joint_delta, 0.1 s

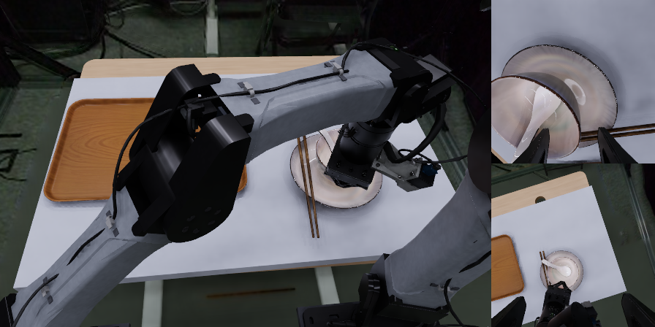R joints -15 92 123 -93 0 2, 312 -312 356, 44 -12 -89, -28 -96 -1, 92. L joints -65 141 133 -71 -7 55, 237 -236 86, 19 -12 -97, -85 48 -22, 48. Camera -84 -5 564, 59 -10 -80, -10 -99 5

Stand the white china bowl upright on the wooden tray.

L500487462517500494499
